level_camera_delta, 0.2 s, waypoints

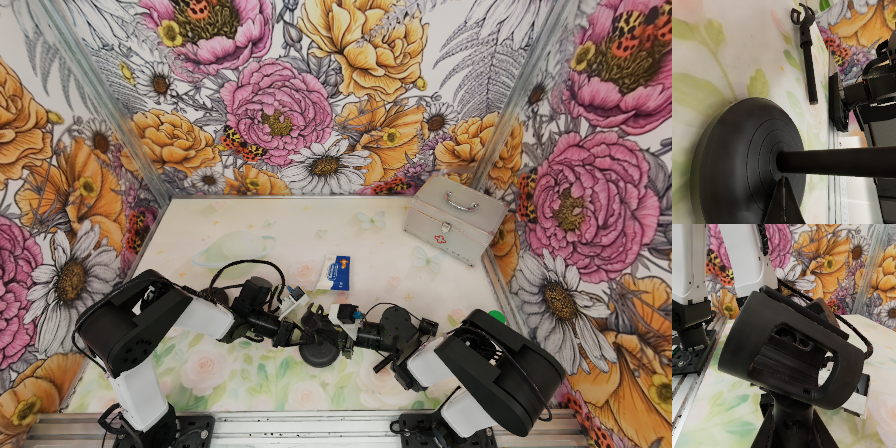R -40 653 256, -98 7 21, 21 -3 98, 24. L -70 764 263, 90 40 -19, 24 -80 -55, 0. Camera 797, 0 76 65, 100 0 0

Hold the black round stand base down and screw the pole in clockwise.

R506514513493531497494 L496512501499497505500
